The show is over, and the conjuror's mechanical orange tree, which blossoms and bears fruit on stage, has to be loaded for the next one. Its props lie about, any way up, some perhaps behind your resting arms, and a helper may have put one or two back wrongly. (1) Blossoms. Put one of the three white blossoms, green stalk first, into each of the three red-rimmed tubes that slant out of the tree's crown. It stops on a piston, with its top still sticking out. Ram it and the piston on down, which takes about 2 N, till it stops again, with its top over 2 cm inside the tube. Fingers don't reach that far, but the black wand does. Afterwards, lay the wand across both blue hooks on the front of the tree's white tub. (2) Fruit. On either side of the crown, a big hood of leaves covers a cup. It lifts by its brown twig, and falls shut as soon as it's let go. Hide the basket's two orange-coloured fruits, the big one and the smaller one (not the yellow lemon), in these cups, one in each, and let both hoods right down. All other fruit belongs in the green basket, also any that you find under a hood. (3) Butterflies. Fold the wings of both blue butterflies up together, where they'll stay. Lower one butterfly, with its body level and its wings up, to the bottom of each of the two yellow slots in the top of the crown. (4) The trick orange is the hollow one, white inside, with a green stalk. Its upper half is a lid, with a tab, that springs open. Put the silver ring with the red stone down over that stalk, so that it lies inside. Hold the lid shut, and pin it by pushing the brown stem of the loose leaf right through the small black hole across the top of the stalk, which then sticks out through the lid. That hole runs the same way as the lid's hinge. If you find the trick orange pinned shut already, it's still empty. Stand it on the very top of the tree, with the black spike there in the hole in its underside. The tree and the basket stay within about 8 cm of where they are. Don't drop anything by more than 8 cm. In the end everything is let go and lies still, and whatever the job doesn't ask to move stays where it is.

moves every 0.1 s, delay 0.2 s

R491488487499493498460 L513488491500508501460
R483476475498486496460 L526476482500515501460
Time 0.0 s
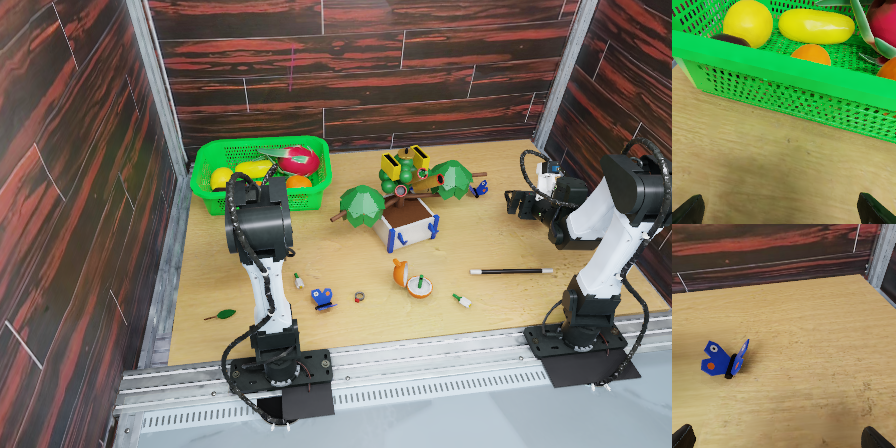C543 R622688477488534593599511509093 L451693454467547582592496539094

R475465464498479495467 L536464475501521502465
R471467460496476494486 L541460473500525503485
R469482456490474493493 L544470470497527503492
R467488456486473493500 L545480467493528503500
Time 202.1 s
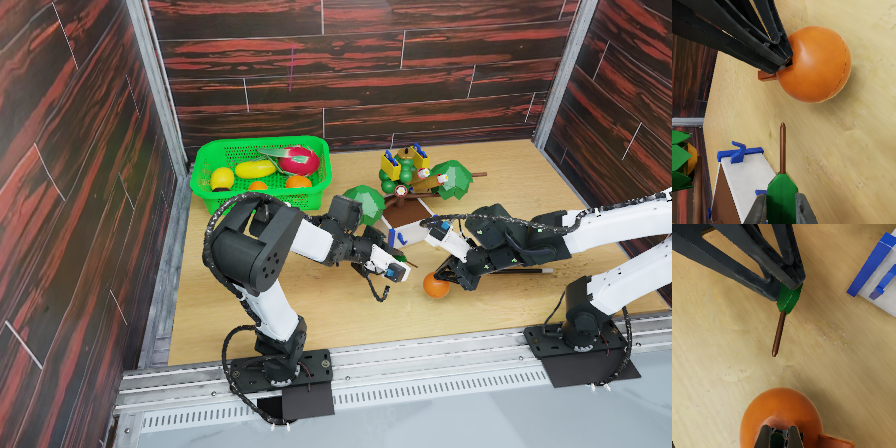C543 R555690408440575527546504589009 L536687419584548527467583455020

R494490503501500503492 L502491509505498498490
R494490503501500503492 L501493507504498499490
R494490503502500503492 L501494505503499499490
R494490503502501503492 L501495505503499499490
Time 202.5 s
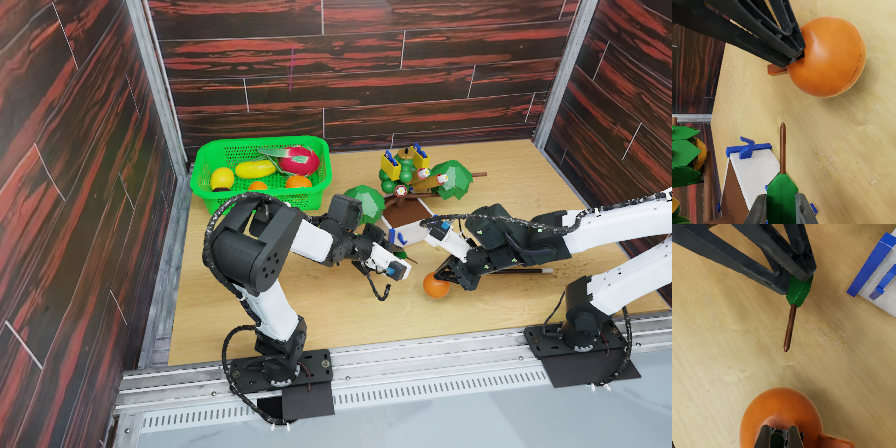C543 R555690408440575527546504589009 L536686421584546529468585457020

R494490503501500503492 L501495504503499499490
R494490504501501503492 L501495504503499499490
R494490504502501503492 L501495504
R494490503502500503492 L501495504
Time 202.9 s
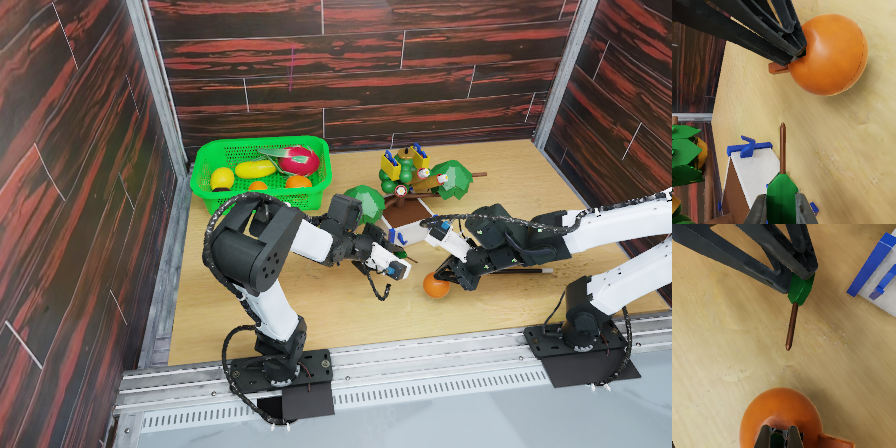C543 R555690408440575527546504589009 L536686421584546530468585458020

R494490503502500503492 L501495503
R494490503501501503492 L501495503
R494490503501500503492 L501495503
R494490503502500503492 L501495503
R494490503501500503492 L501495503
R494490503501500503492 L501495503
R494490503501500503492 L501496502
R494490503502500503492 L501497502
R494490503502500503492 L501498501
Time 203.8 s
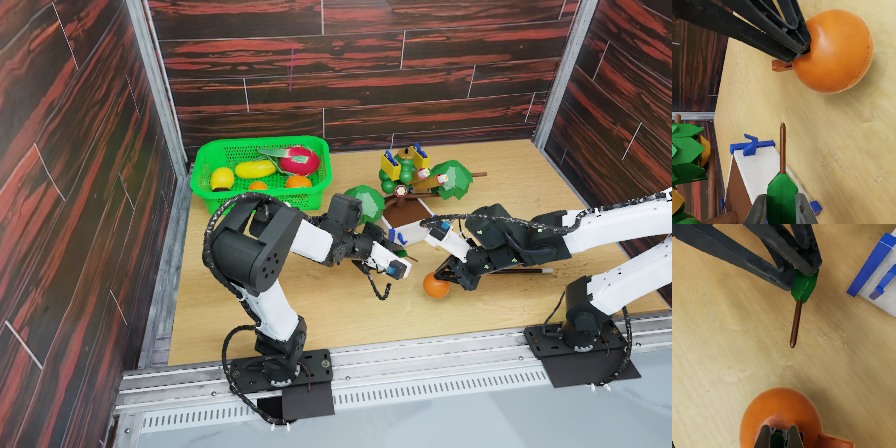C543 R555690408440575527546504589009 L536685422584545531469586459020

R495491503501500503492 L501498501
R495492503501500503492 L501498501
R495492503501500503492
R495492502501500503492
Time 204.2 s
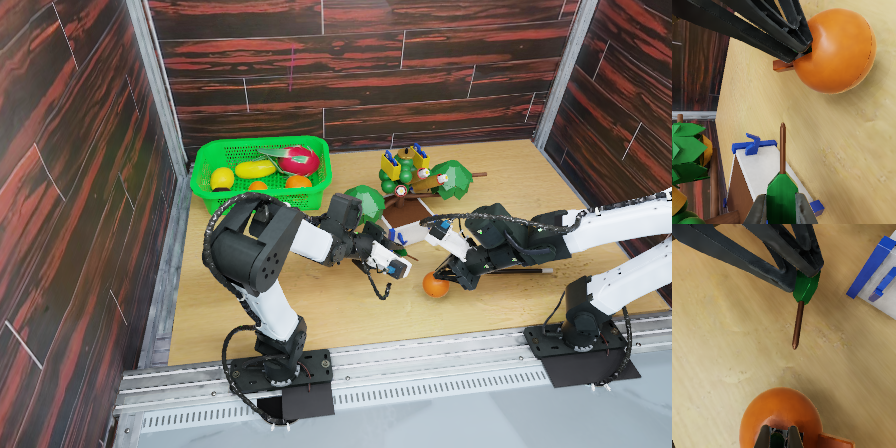C543 R555689409440575528546504589009 L536685422584545532469586459020

R495492502502500503492
R495491502502500503492
R492489502502500504492
R491486503502500505492
R491486503502500505492
R492487503502500505492
R494491502502500503492
R497495501501500502492
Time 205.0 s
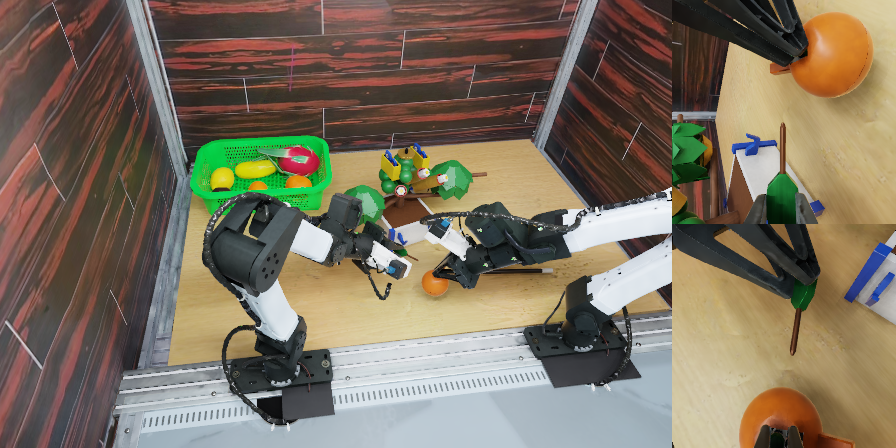C543 R555688409439574528546505589009 L536685422584545531469586459020

R498496501
R498496501
R498496500
R498496500
R498497501
R498497501
R498497501
R498497500
R498497500
R498497500
R498497501
R498497501
R498497501
R498497500
R498497500 L505502495498499500490
R498498501 L510505492497499500490
R499498501 L510505492497499500490
R499498501 L507507493497498500490
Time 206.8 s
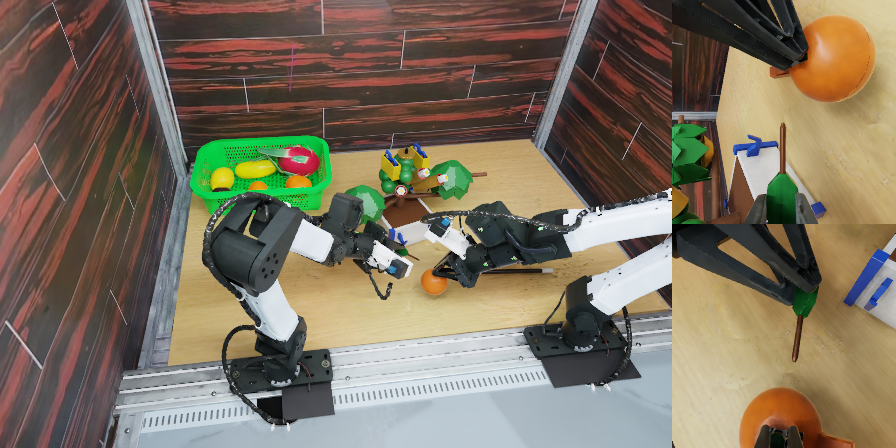C543 R554688409438573528546505589009 L539685421584545531469586459020

L504509494497497501490
L504510494497498501490
L503513493497498502490
L502515493497498502490
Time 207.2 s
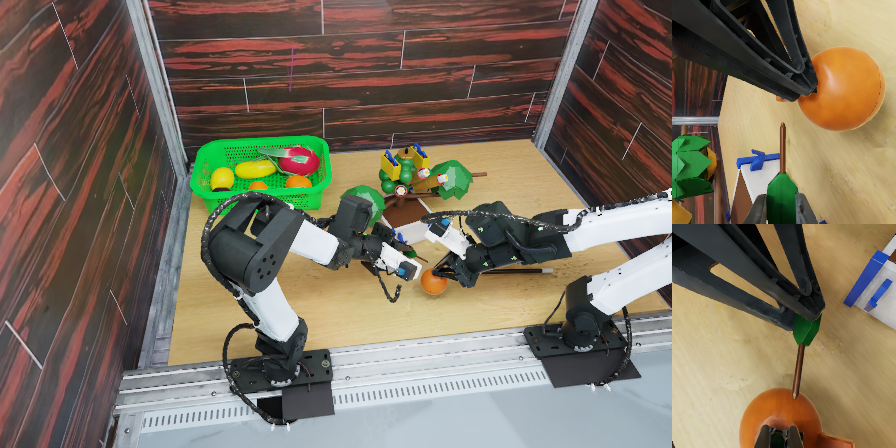C543 R554688409438573528546505589009 L542684419585544531471586459020

L500516494497498502490
L498518494496498503490
L498518494496498503490
L498517494497499503490
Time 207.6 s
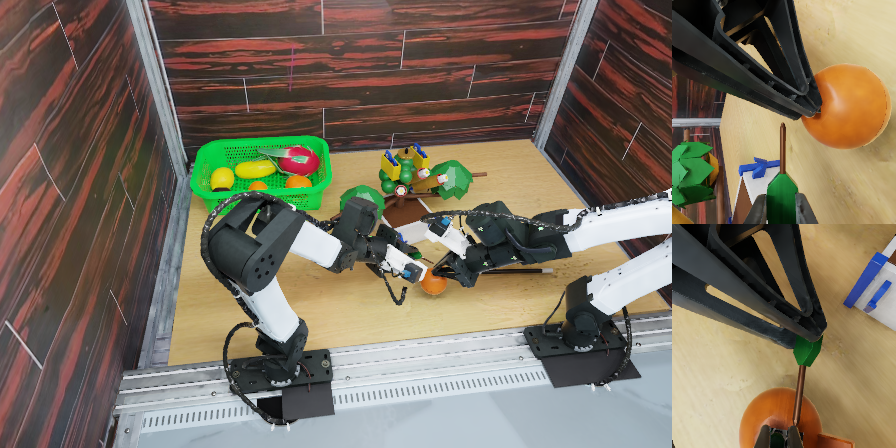C543 R554687409437573529546505589009 L544684418584543532471586459020

L497517494497499502490
L496517494496500503490
L496516494496500503490
L496516495496500503490
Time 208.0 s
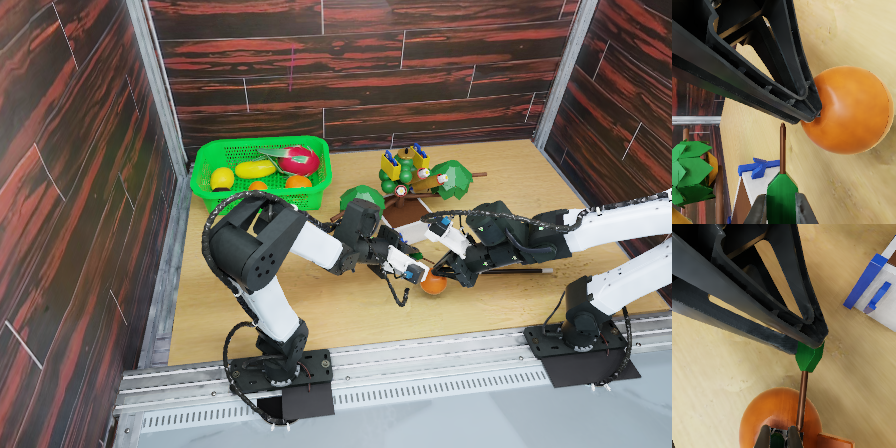C543 R554687409437572529546505589009 L544684418584543533472587459020

L496516494496500503490
L496516495496500503490
L496515495496500503490
L496515495496500503490
L496515495496500503490
L496515495496500503490
L496515495496500503490
L496514495497500502490
L496510495
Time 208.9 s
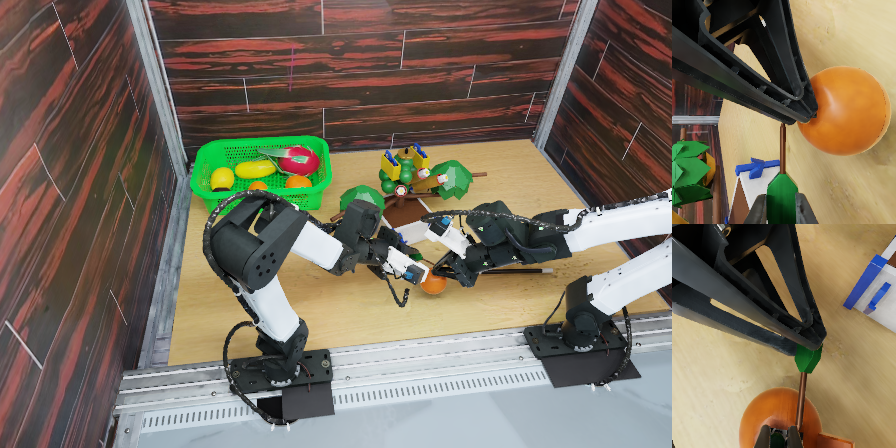C543 R554687409437572529546505589009 L544685418584544532471586457020

L498506497
L499503498
L499503498
L499503498
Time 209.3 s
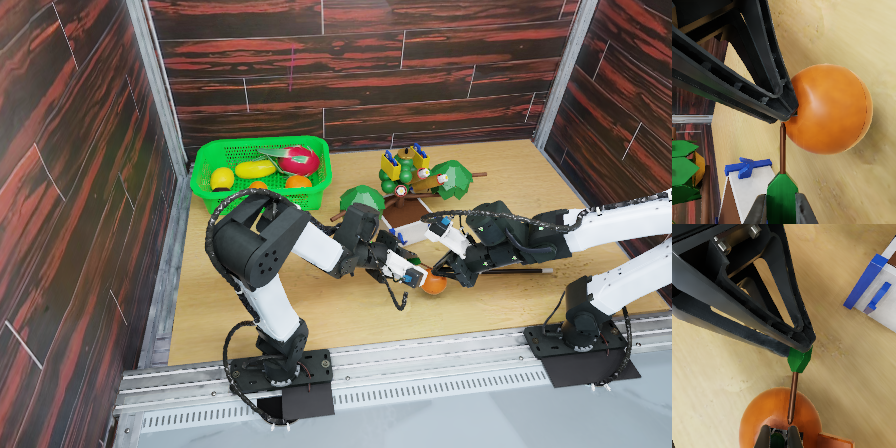C543 R554687409437572529546505589009 L544687417583545532471585456020

L499503498
L499503498
L499503498
L499503498
L499503498
L499503498
L499503498
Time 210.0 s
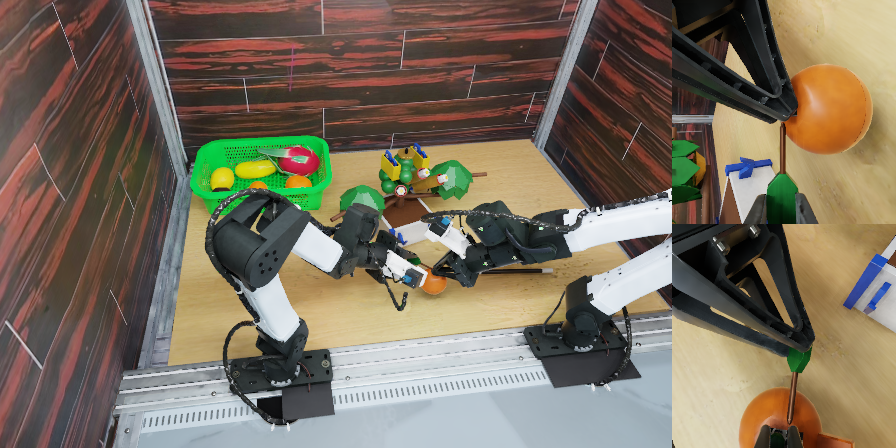C543 R554687409437572529546505589009 L544687417583545532471585457020

L497502497499501502490
L495501495500501503490
L495501495500501503490
L496501495500501503490
L498501498
L499501499
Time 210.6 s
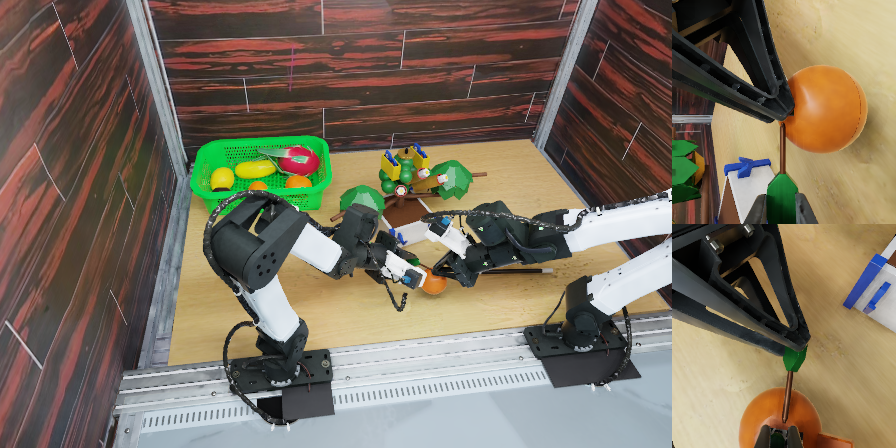C543 R554687409437572529546505589009 L543687417583545532471585456020

L499501499
L499501499
L499501499
hold
L499501499
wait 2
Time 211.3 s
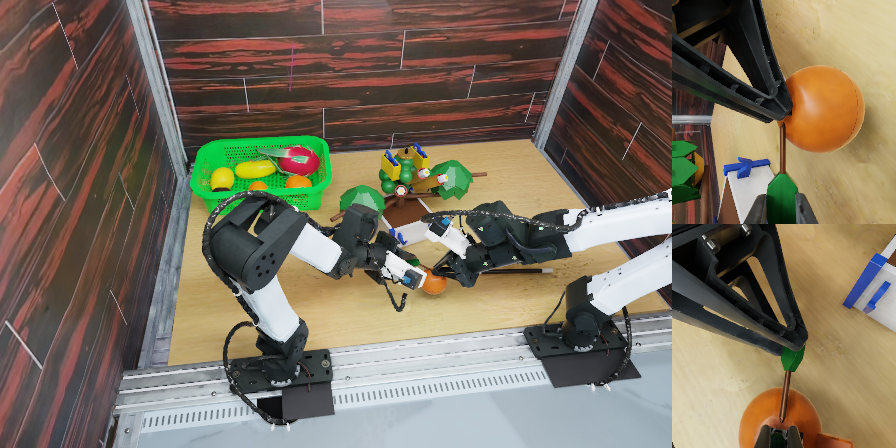C543 R554687409438573529546505589009 L543687416583546532470585457020

hold
hold
hold
hold
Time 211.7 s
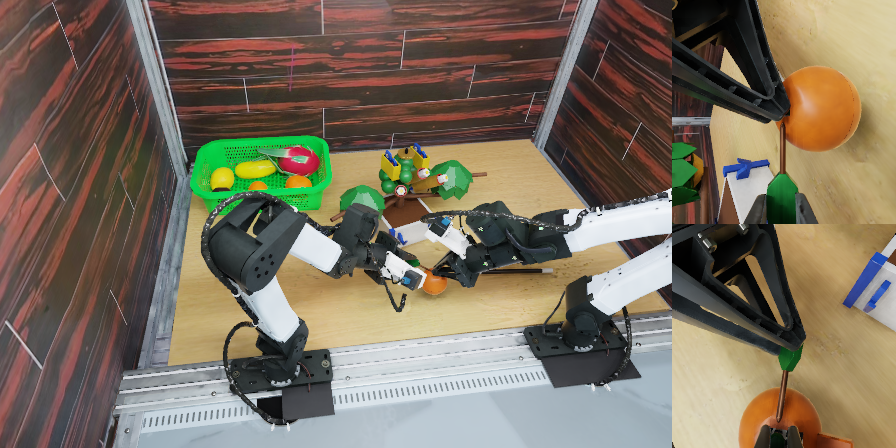C543 R554687409438573529546505589009 L543687416583546531469585457020

L501501499
L503501498
L505501497499499500490
R499498500 L506501496498500499490
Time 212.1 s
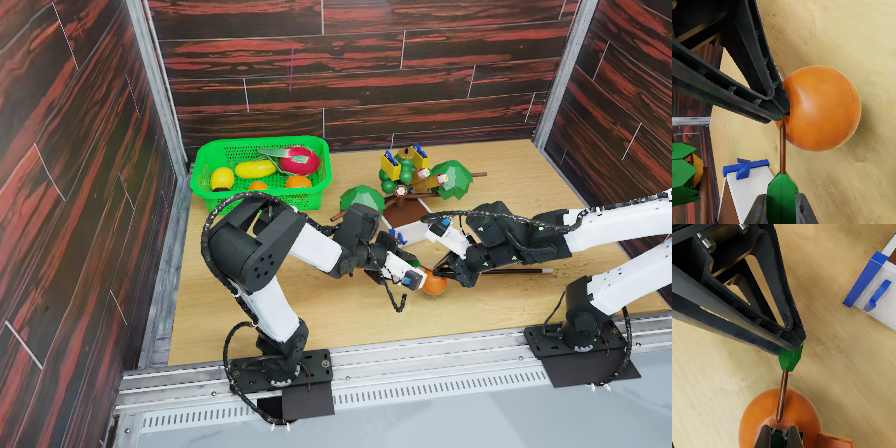C543 R554688409438573529546505589009 L543687416583547531468585457020

R498498500 L506501496
R498498500 L506501497498499498490
R498497501 L506500497498499498490
R497497501 L505500498498500497490
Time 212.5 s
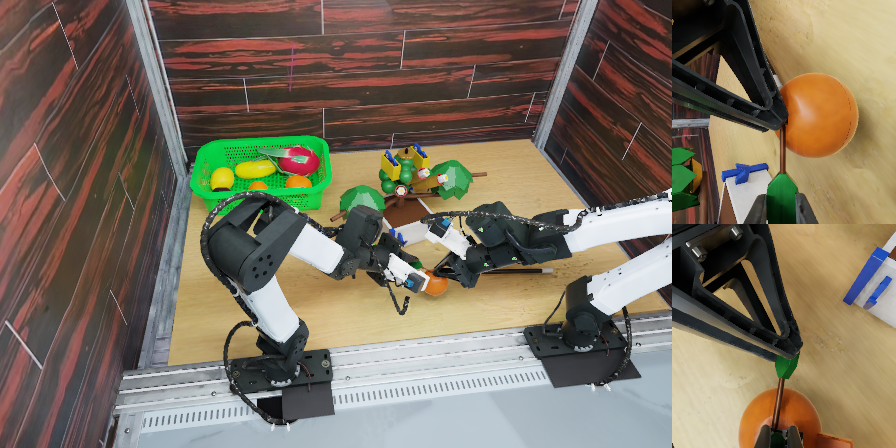C543 R555688409439574529546504589009 L544688415582548532467584457020

R497496501 L505499498498501497490
R496496501 L505499498498501497490
R496496501 L505499498498501497490
R496496501 L505499498498501497490
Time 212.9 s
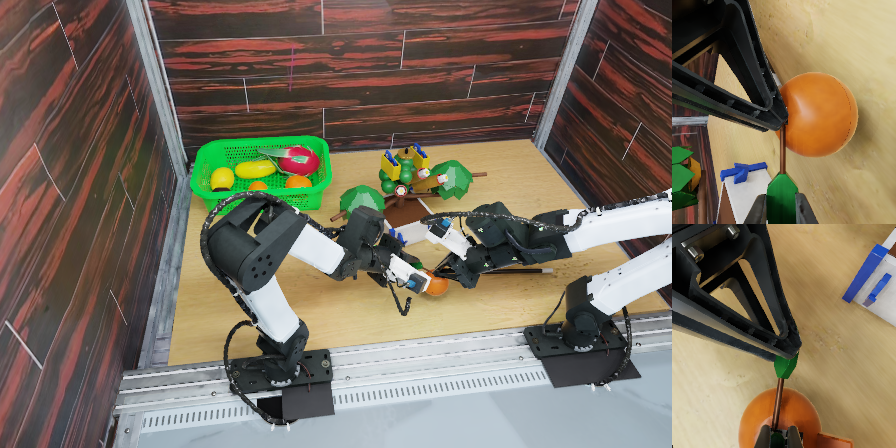C543 R555688409439574529546504588009 L545688415581548532467584457020

R496496501 L505499498498501497490
R496496501 L505499498498501497490
R496496500 L504499498499501497490
R495495500 L504498498499501497490
R495495500 L503497498500502497490
R495494501 L503497498500502498490
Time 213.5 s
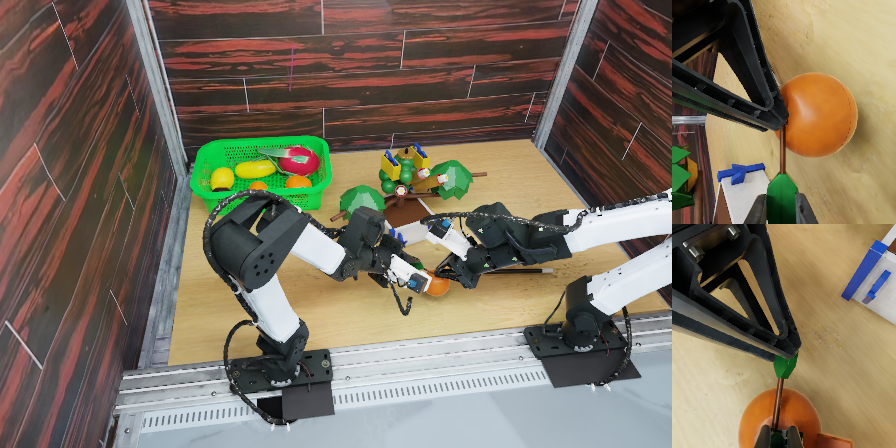C543 R555689409440574529547504588009 L545689415582548532468584455020

R495494500 L503497497500502498490
R494494500 L503497497500502498490
R494494500 L503497497500502498490
R495494500 L503497497500502498490
R494494500 L502497497500502498490
R494494500 L499497500500502498490
R494494500 L496497502500502498490
R494494500 L496497502500503498490
R495495500 L495497502500503498490
R496496500 L493498503500503498490
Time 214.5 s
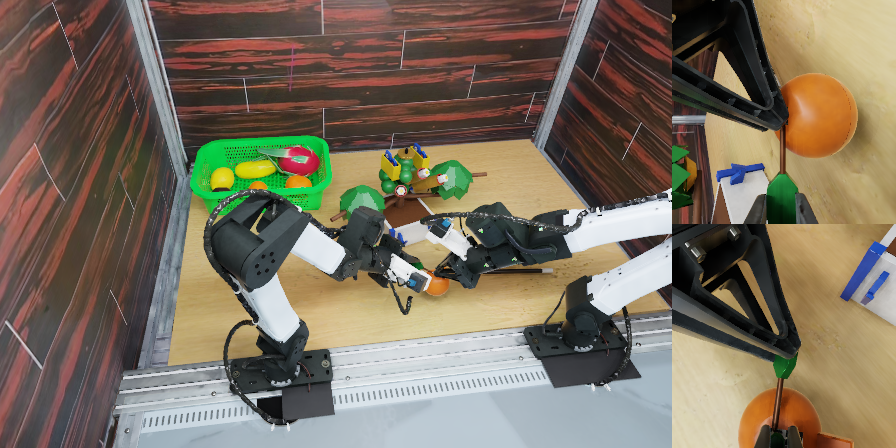C543 R555688409439574529547504588009 L545688415582547531469583454020

R497497499 L492499504
R497498498 L493500504
R499499498 L495501503
L496501503
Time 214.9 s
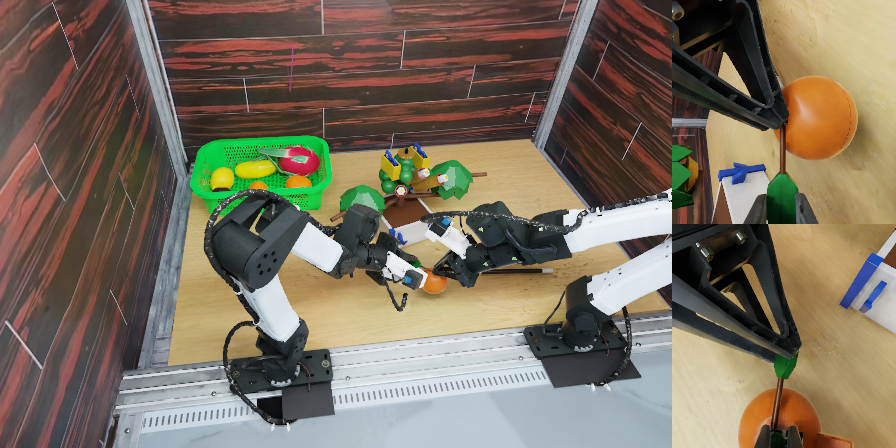C543 R554687410438572530547504588009 L544688416584546529470584454020

L498502503
L499502503
L499502503
L498501504
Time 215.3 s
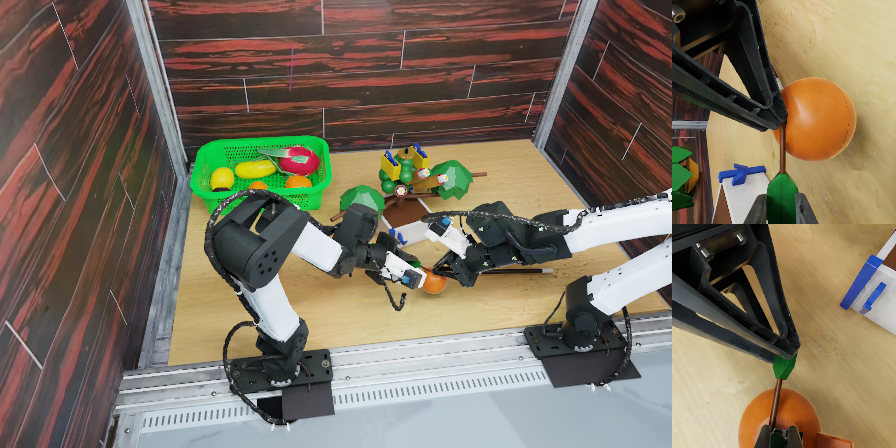C543 R554687410438572530547504588009 L544688415585545528470584454020

R499500498 L498501504502498502490
L498501504502498502490
L497501505502498502490
L497501505502498502490
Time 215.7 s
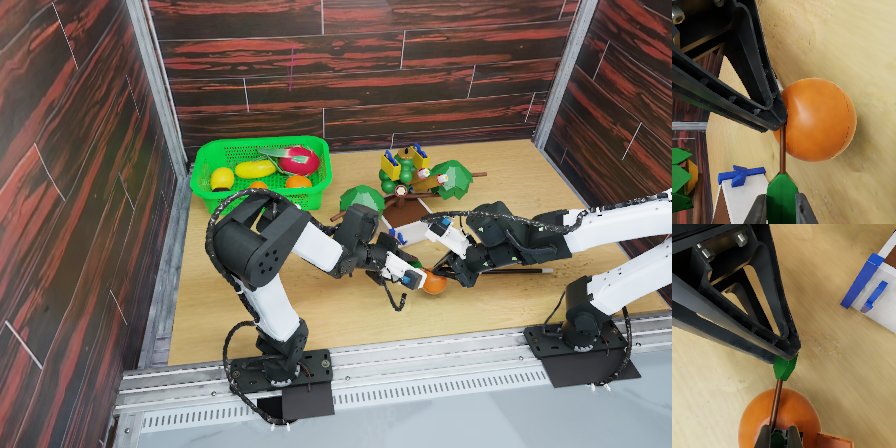C543 R554687410438572529547504588009 L544688415585545528470584454020

L497501505502498502490
L497501505502498501490
L497501505502498501490
L497501505502498502490
L497501505502498502490
L497501505502498502490
L497501505502498501490
L497501505502498501490
L497501505502498501490
L497501505502498501490
L497501505502498501490
L497501505
L497501504
L498501503
L498501503
L498501502
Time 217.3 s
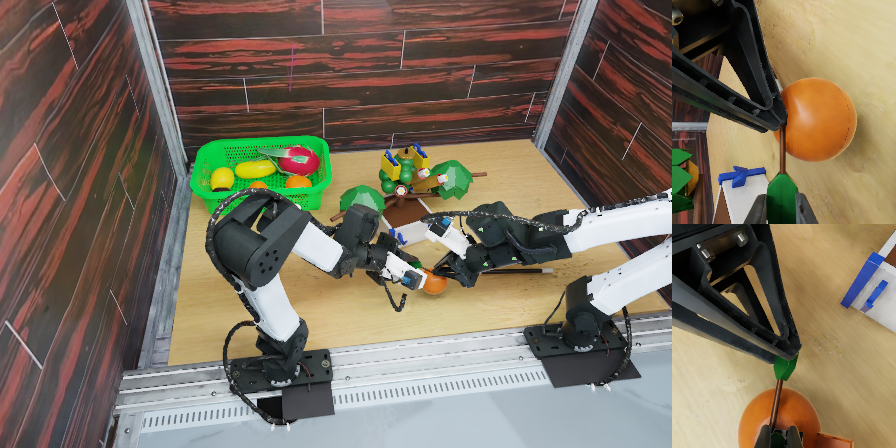C543 R554687410438573530547504588009 L544688415585545528470584455020

L498501502
L498501502
L498501502
L498501502
L499501502
L499501501
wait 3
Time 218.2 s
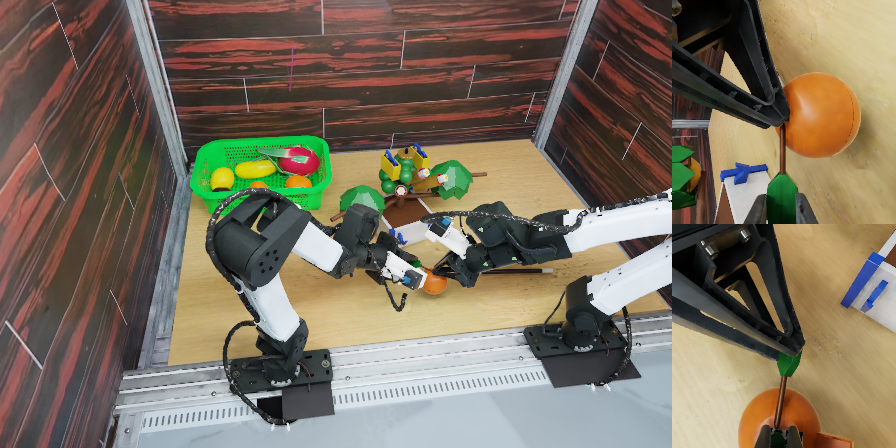C543 R554687410438573530547504588009 L544688416584545529470584455020

hold
L500500500500500501490
L500500501501499501490
hold
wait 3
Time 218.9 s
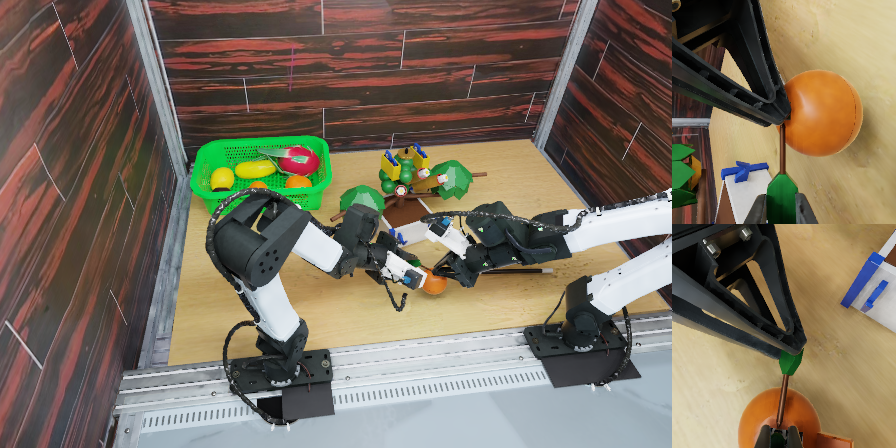C543 R554688410438573530547504588009 L544688417584545530470585456020

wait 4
L501500500
L502500499
L503500498
L503499497
R499498501 L504499497
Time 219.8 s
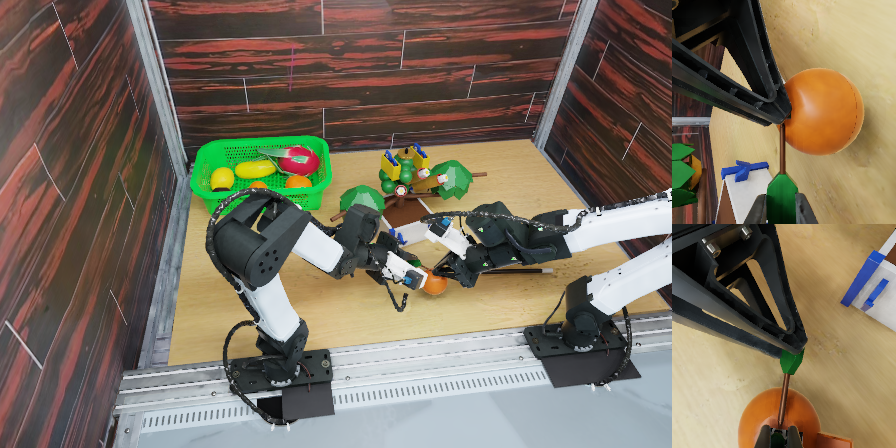C543 R555688410438573529547504588009 L544688416583546531470585456020

R498497501 L504499496
R498497501 L505498496
R497497500 L505499495
R497496501 L504499495
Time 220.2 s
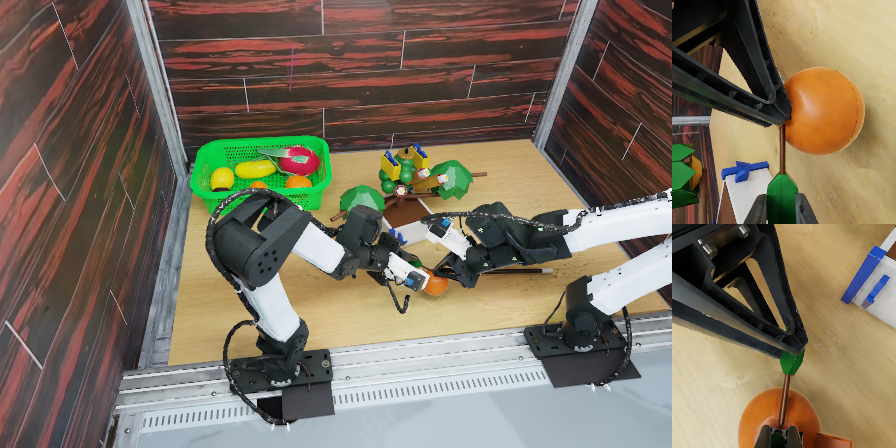C543 R555688409439574529547504588009 L545688416582546532469585457020

R498497501 L503499496
R498497501 L502499496498502498490
R498496501 L502499496498502498490
R497497501 L502499496498502498490
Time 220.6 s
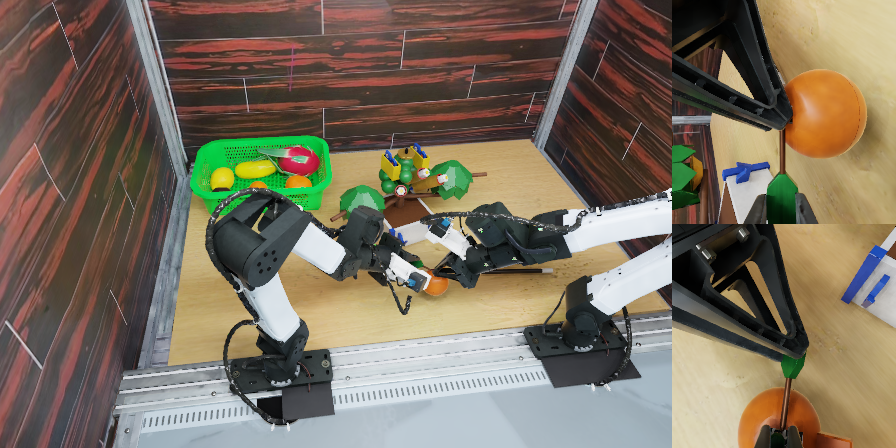C543 R555688409439574529547504588009 L545688416582546533469585457020

R498497501 L503499496498502498490
R497496501 L503499496498502498490
R498497501 L502499496498502498490
R498497501 L502499496498502498490
R498497501 L502499496498502499490
R498497500 L502499496498502499490
R498497500 L502499496498502499490
R498497501 L502499496498502499490
R498497501 L502499496498502498490
R498497501 L502499496498502499490
R498497501 L499500498496501499490
R498497501 L496500500495501498490
R498497501 L497500499495501498490
R498497501 L495501501495501499490
R499499501 L494502502495500500490
L493503503495499500490
L495502502496499500490
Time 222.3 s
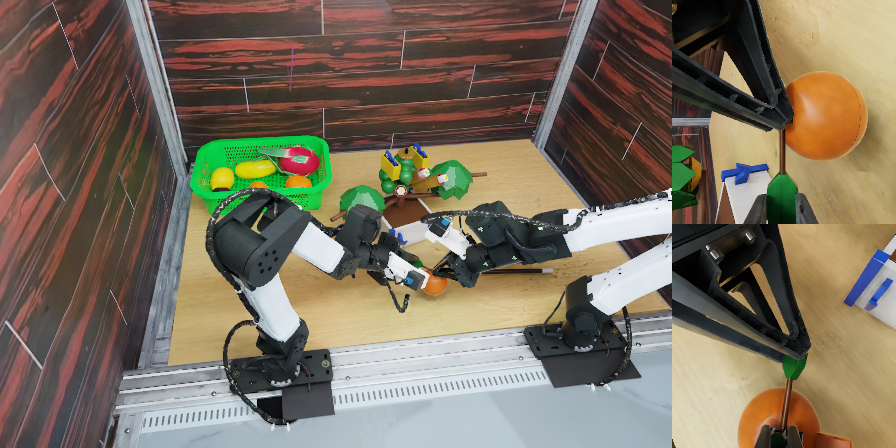C543 R554688409438573528546505589009 L544688416584546530470584455020

L497502501496499500490
L498502500497499501490
L499503499
L500503499
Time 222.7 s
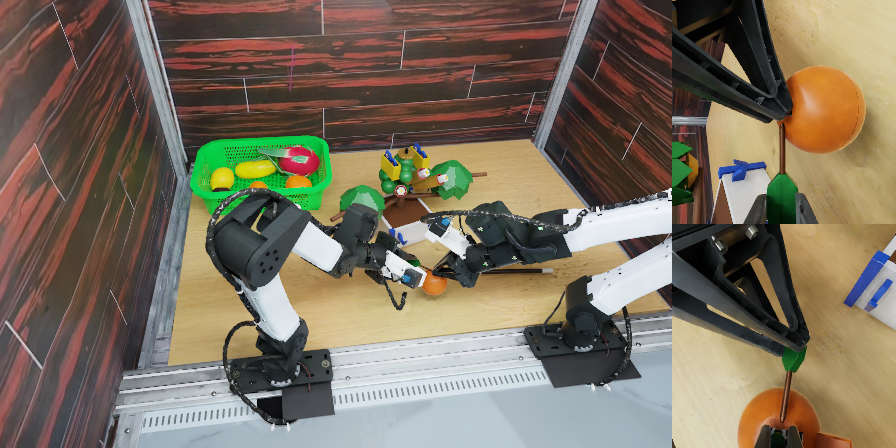C543 R554687409438573528546505589009 L543688416584546530471584453020

L501503498
L500503499
L500503500
L500503500
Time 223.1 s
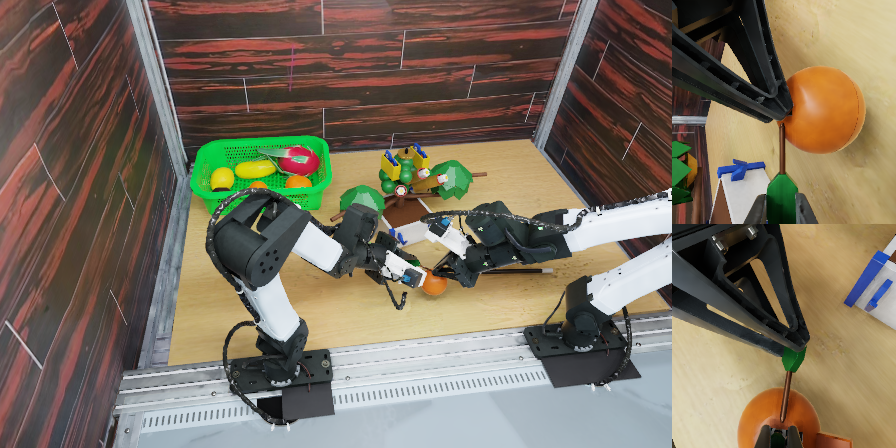C543 R554687409438573528546505589009 L543688416584546530471583453020

L500503500
L500503500
L500503500
L500503500
L500503499
L500503499
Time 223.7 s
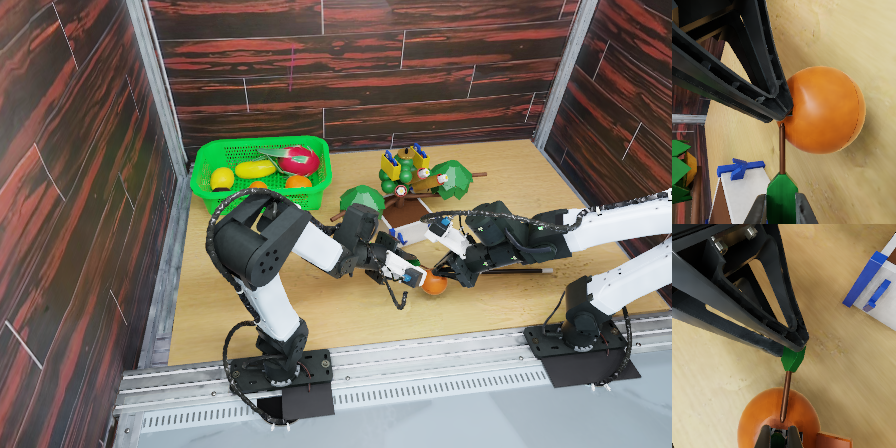C543 R554687409438573529546504588009 L543688417583546530471583452020

L500503499
L499503499
L499503499
L499503499
L499503499
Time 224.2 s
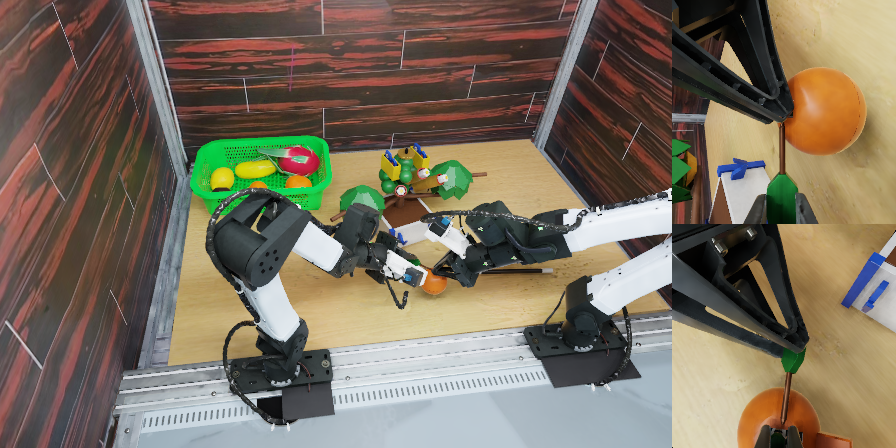C543 R554687409438573529547504588009 L544688417583546531471583452020

L499503499
L499503498
L499503498
L499503499
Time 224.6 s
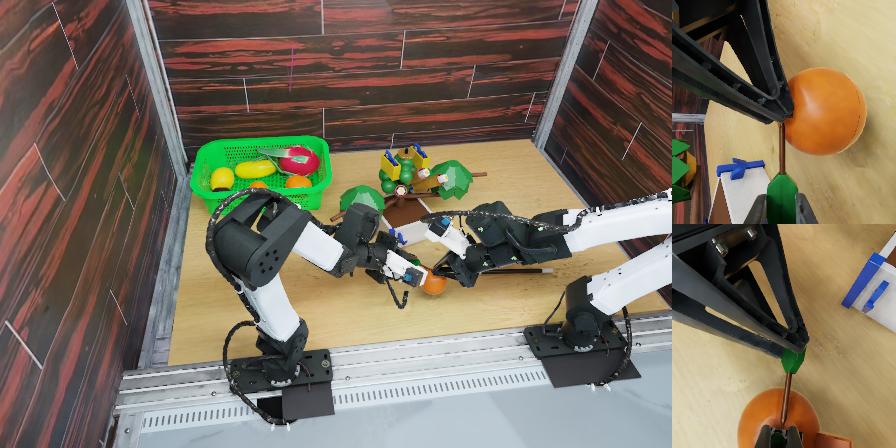C543 R554687410438573529546504588009 L544688417583546530471583452020

L499503498
L500505498
L500507497498501502490
L500507497
L499506497
L499504497
L500502497500501501490
L500502497
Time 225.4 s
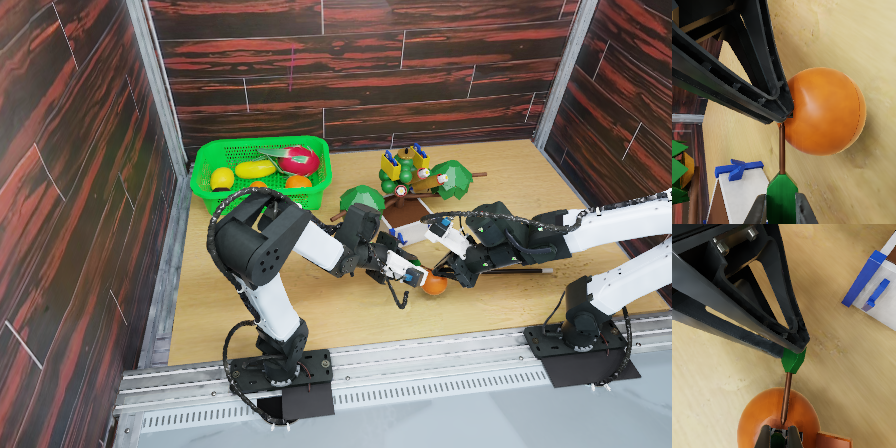C543 R554688409438573529546504588009 L544688417583547530471583452020

L500502497
L500502498
L499502498
L499502498
L499502498
L499502498
L499502498
L499502498
L499502498
L499502498
L499502498
L499502498
L499502498
L499502498
L500502497
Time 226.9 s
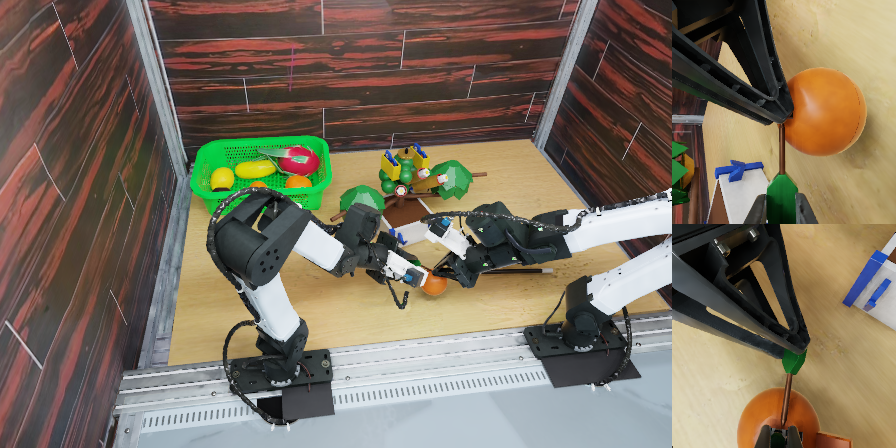C543 R554688409438573529546504589009 L544688417583547530470583452020

L501501496
L501501497
R500499502 L500502498
R500499502 L500501499
R500499502
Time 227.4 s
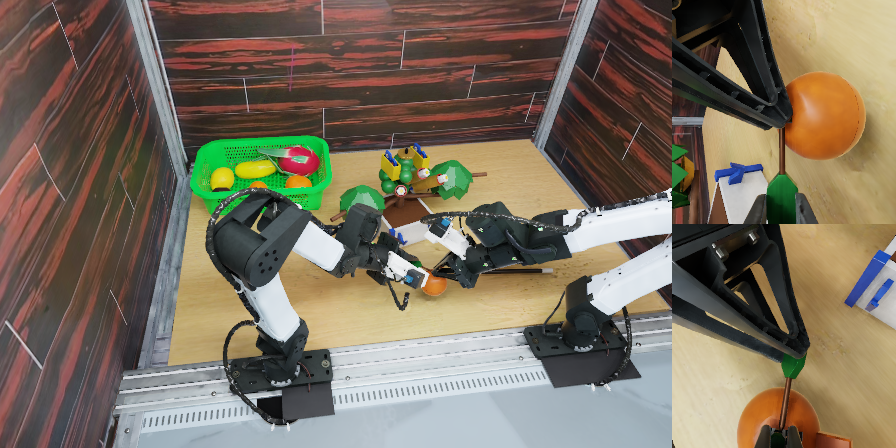C543 R554688409438573528546505589009 L544688416583547529470583452020

R500499502
R500499502
R500499502
R500499502
R500499502
R500499502
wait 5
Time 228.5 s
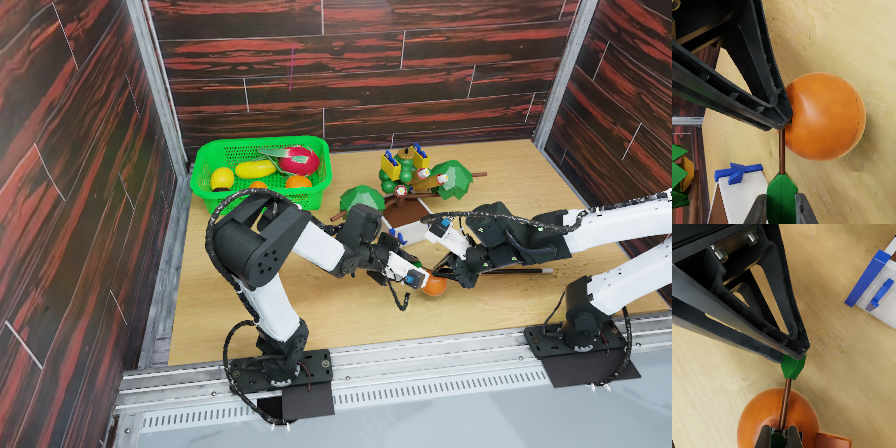C543 R554688409438573528546505589009 L544688416583547529470582452020

L500500499
L499500498
L499500498
L499500498
hold
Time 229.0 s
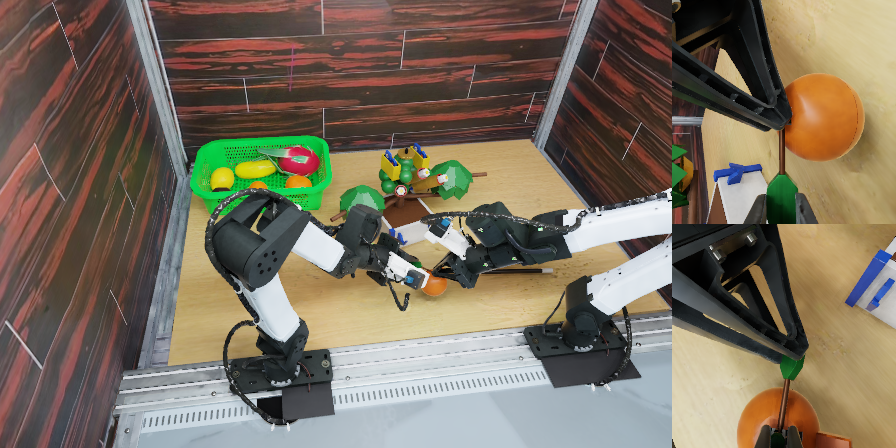C543 R554688409438573528546505589009 L544688415583547529470582452020

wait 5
L501500500
hold
L502500499
L503500499
L503500499
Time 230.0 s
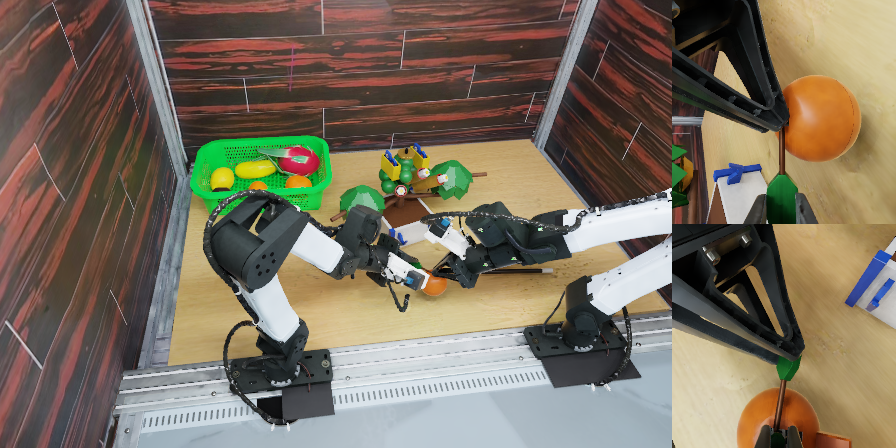C543 R554688409438573528546505589009 L544688415583548530470582452020

L504499499
L504499499
R499498500 L504499499
R499498500 L504499499
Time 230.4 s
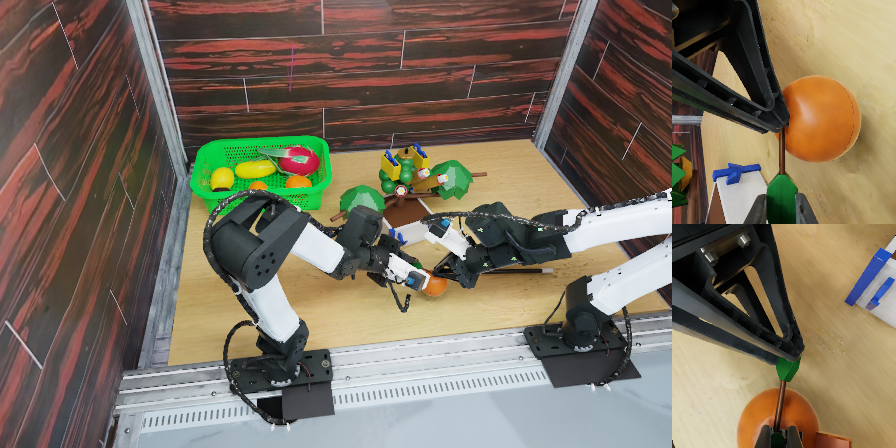C543 R554688409438573528546505589009 L544689415582548530470582452020

R499498500 L504499499
R499498500 L504499499
R499498500 L504499499
R499498501 L504499499
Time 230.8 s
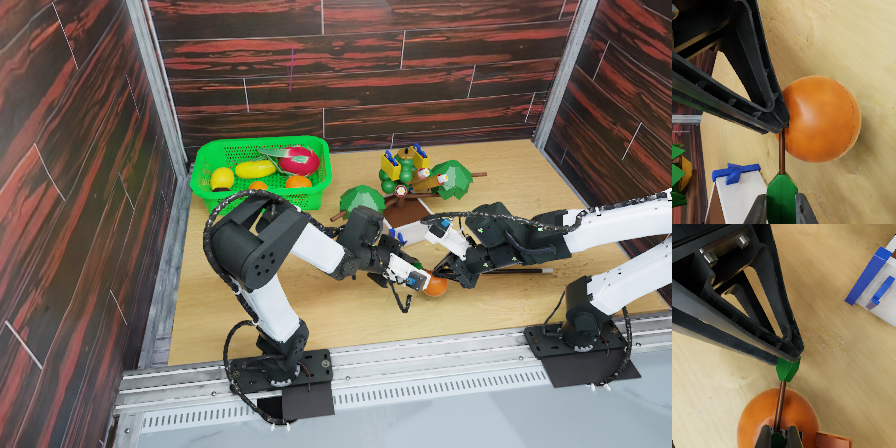C543 R554688409438573528546505589009 L545689415582548531470582452020

R499498501 L503499499
R499498501 L503499499
R499498500 L503499499
R499498500 L503499499
R499498500 L503499499
R499498501 L503499499
R499498501 L503499499
R499498500 L502499499
R499498500 L502499499
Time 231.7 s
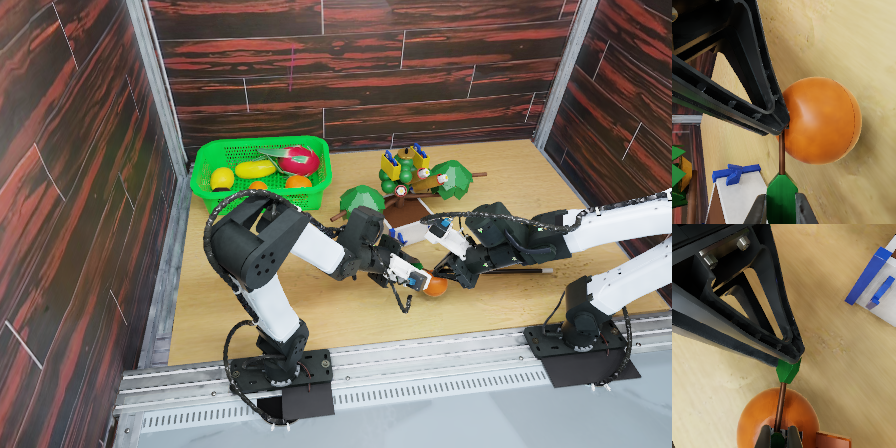C543 R554688409438573528546505589009 L545689415582548530470582452020

R499498500
R499498501
R499498501 L503499498
R499498501 L505499497
L506499496
L505500497
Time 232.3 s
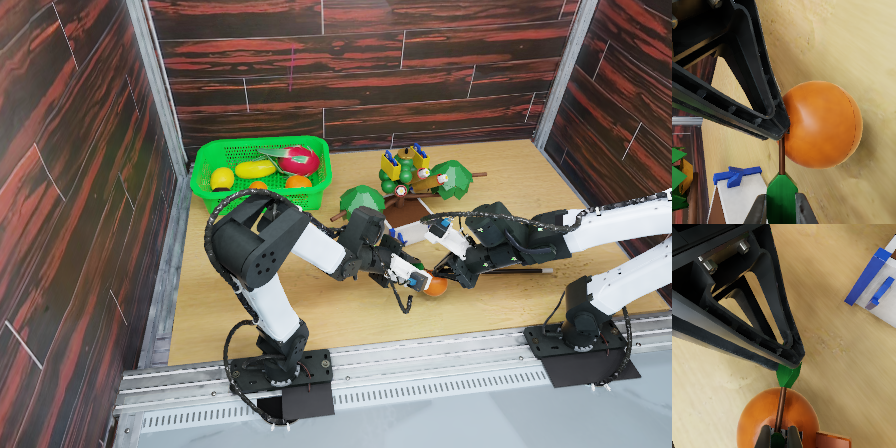C543 R554688409438573528546505589009 L546688414583547530470583453020

L504500497
L504501497
L505501497
L505500497
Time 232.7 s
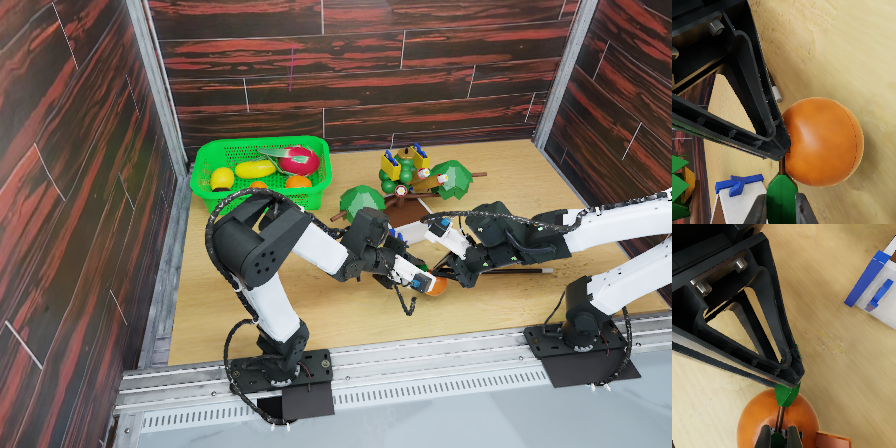C543 R554688409438573528546505589009 L548688413583547529469583453020

L504500497
R498498500 L503499498
R498498500 L503499498
R498498501 L503499498
